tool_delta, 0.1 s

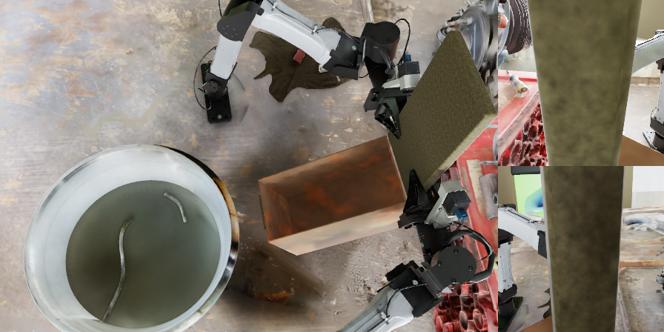R 314 802 312, -15 -10 98, 99 5 15, 19. L 300 814 405, 14 -9 -99, -99 -5 -14, 19. Camera 1199, 0 92 38, 100 0 0

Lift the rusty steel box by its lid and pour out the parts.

R462510496492500529481 L474486498497499470481
